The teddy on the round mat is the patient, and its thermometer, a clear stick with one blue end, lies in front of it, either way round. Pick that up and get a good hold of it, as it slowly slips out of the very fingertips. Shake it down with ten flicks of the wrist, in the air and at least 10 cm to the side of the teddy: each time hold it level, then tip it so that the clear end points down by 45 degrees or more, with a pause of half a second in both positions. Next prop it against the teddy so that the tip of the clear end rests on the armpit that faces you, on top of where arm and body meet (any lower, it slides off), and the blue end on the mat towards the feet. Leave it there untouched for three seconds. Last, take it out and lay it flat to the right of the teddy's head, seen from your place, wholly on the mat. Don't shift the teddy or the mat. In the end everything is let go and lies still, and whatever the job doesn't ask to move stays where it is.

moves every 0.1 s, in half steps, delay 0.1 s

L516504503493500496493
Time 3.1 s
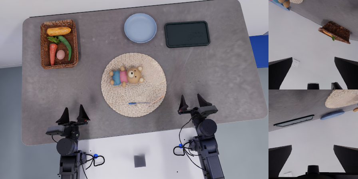C579 R574721283481524595404475487088 L430715270497513599410543492088

L530506503486498490493
L546504506482494484489
L556504507479490479492
L544500507484488483500
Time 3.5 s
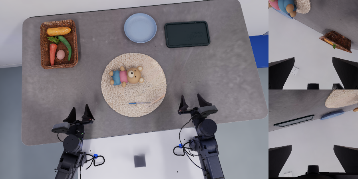C579 R574721283481524595404475487088 L441719271501527596413548487075

L544498507485486481492
L556502509481486480493
L558506509481488480500
L558508509481486480492
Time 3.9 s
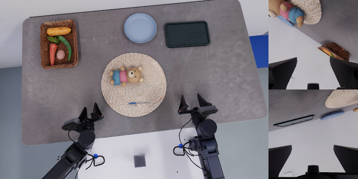C579 R574721283481524595404475487088 L452720272499538592419554477068

L562512509477486480492
L553510506480486483500
L551514505478486483493
L559516506474484482493
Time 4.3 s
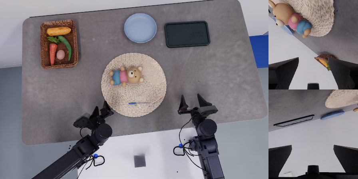C579 R574721283481524595404475487088 L464722273498551586427559464057

L549512505479488485500
L549518503478486485492
L558520503471484485492
L544516501478488489500
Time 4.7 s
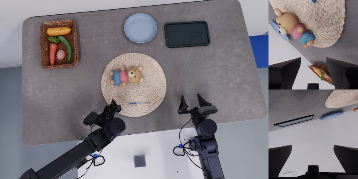C579 R574721283481524595404475487088 L477724275498564577437559449047

L540518500476486489492
L549522503471482487493
L562524502465480483489
L557528499463478484493
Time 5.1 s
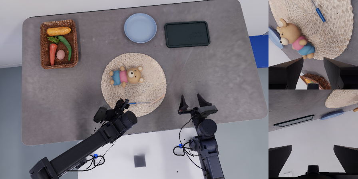C579 R574721283481524595404475487088 L488727276498576565449556434037

L551530499462478486493
L544530499462476488500
L539530497463474491500
L533530495463474493500
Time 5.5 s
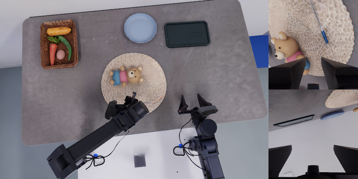C579 R574721283481524595404475487088 L499731276500588547465544417030

L527532494462474495500
L522532496462474495500
L509524492475482499500
L504522493475484501500
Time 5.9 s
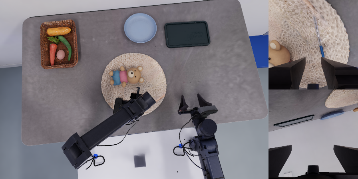C579 R574721283481524595404475487088 L506736276500596529480528406030

L506522494473482500500
L502524494475484501500
L497522491476484503500
L496520492476484503500
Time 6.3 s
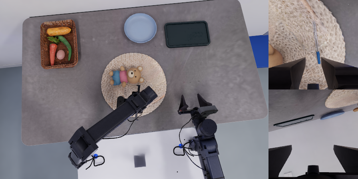C579 R574721283481524595404475487088 L508738276501599516490516402030

L496522492474482504500
L492518493480486504500
L490518491482488505500
L490520491482490505500
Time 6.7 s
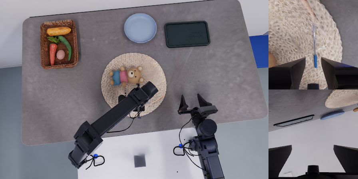C579 R574721283481524595404475487088 L510740276501600505499505400030

L490518493486492506500
L488512492489494507500
L490508493494498506500
L488508492494498505500
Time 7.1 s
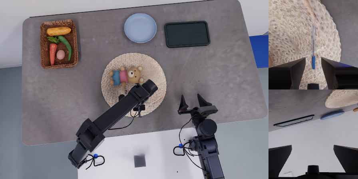C579 R574721283481524595404475487088 L510741276501600501502501400030

L487508494496498505500
L487508494496498505500
L491506495496500505500
L492504498
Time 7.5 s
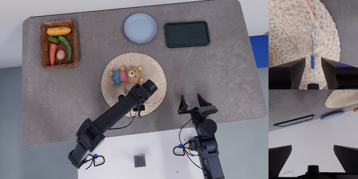C579 R574721283481524595404475487088 L509742275500600499502499400030

L496502499
hold
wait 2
L503514503
L505528504
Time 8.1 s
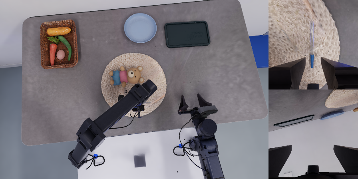C579 R574721283481524595404475487088 L508743275499600498503499400030

L505536504
L503532503
L504526501
L502516501
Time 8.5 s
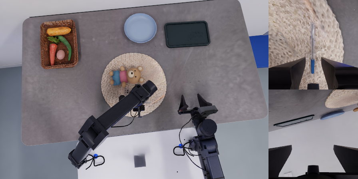C579 R574721283481524595404475487088 L509748276499600499503499400030

L500516500
L500516500
L500520500
L500516500
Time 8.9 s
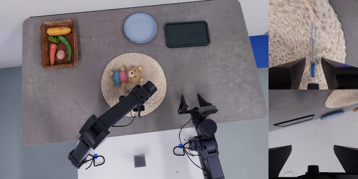C579 R574721283481524595404475487088 L509751276499600499503499400030

L500516500
L500516500
L500514500
L500512500
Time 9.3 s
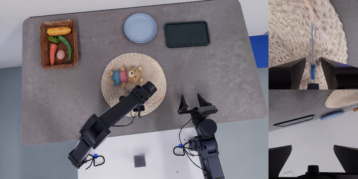C579 R574721283481524595404475487088 L509752276499600499503499400030

L498512499
L498512499
L500512500
L500512500
L498512499
L498512499
L498512499
L498512499
L498512499
L498512499
L500512500
L498504499
L498496499
L500498500500500500470
L498500499500500500470
L501500498500500500484
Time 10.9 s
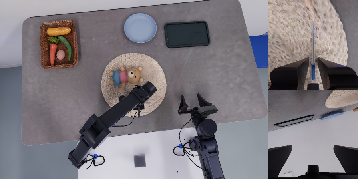C579 R574721283481524595404475487088 L509752276499600499503499400007

L501500498500500500493
L499500497500500500493
L499500497500500500493
L496484499
L494468498
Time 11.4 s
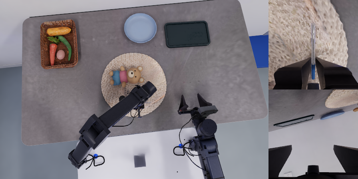C579 R574721283481524595404475487088 L509752276499600499503499400007

L473444498506500502493
L456424501516498501493
L422422501528498504493
L402430499536498507493
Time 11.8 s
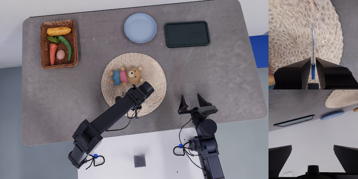C579 R574721283481524595404475487088 L501740275497600507504507400007

L409446503536498505493
L422456507533498502493
L431466508529500503493
L454474507520500502493
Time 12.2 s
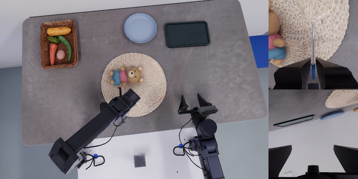C579 R574721283481524595404475487088 L486733274494597525505525403007

L452474506522500503493
L440474505525500501493
L427466505529500503493
L451474508523500501493
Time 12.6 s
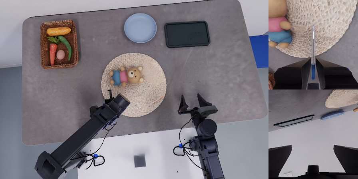C579 R574721283481524595404475487088 L472729274492592539505539408007

L452476506523500501493
L442476505525500501493
L427470505529500503493
L450474507522502503493
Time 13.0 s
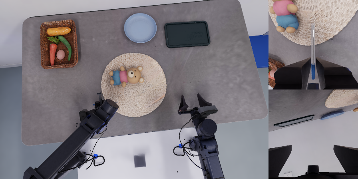C579 R574721283481524595404475487088 L461726273490586550506551414007

L451476508524502503493
L442474505529500503493
L432472504532500504493
L431470506535500502493
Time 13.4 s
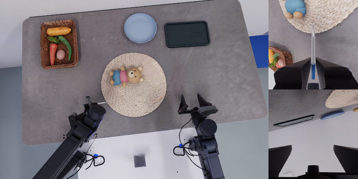C579 R574721283481524595404475487088 L450724273489578562506563423007

L431470508539502504493
L451472508530502503493
L460472509530504503493
L460474507533504502493
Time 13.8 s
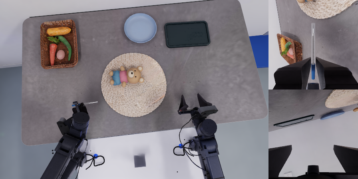C579 R574721283481524595404475487088 L438721273486565575506576435007

L463474505533504502493
L472472508530504503493
L479472508530504503493
L481474509529504503493
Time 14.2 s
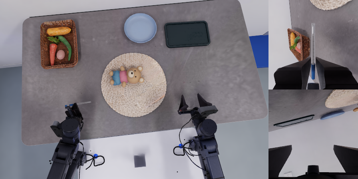C579 R574721283481524595404475487088 L431720273485552584505586448007

L485476508525504501493
L494476506518504501493
L496476507516504501493
L492476506516504501493
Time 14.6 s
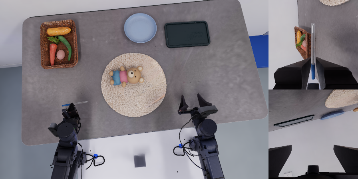C579 R574721283481524595404475487088 L428719273485545588505590456007

L488476505518504501493
L490476505518504503493
L496476505516504503493
L501478504511504504493
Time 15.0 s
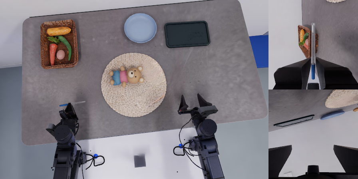C579 R574721283481524595404475487088 L425719273485539591505592461007

L503480505510504503493
L503480505508502502493
L503480505508502500493
L503480505508502500493
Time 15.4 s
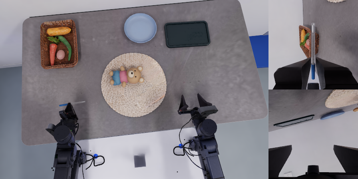C579 R574721283481524595404475487088 L425718273485539591505592462007

L503482505508502502493
L501488503
L502492501
L500496500
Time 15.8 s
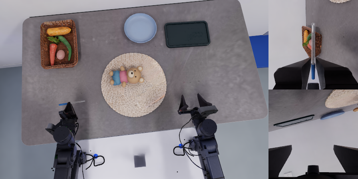C579 R574721283481524595404475487088 L426716274486536592504593464007

hold
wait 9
L500500500493514537493
L500500500487528576493
L500502500484538600493
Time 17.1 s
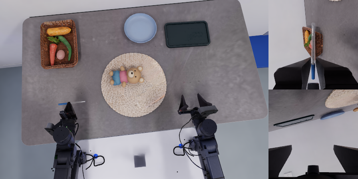C579 R574721283481524595404475487088 L425716274486535592482591462007

L500502500484540606493
L502502501483540608493
L502502501483540608493
L500502500489524570493
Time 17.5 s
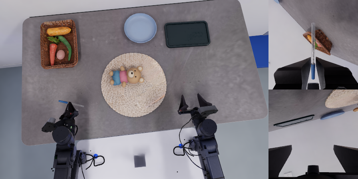C579 R574721283481524595404475487088 L425716274486536592429561466007

L498500499494510532493
L498500499500502508493
hold
hold
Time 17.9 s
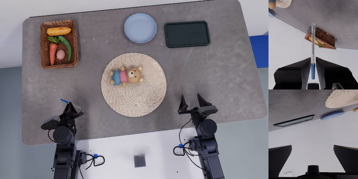C579 R574721283481524595404475487088 L425715274486536592414542470007

hold
hold
hold
L500502500505486462493
L500500500511472424493
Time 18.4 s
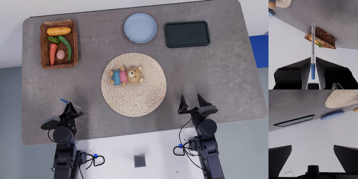C579 R574721283481524595404475487088 L425715274486536592418548469007

L500500500514462400493
L500502500517460392493
L500502500515460390493
L500500500517460390493
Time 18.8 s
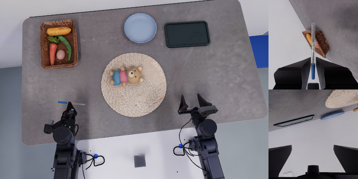C579 R574721283481524595404475487088 L425716274486535592471588462007

L500500500509474430493
L498502499504488468493
L498502499500496492493
hold
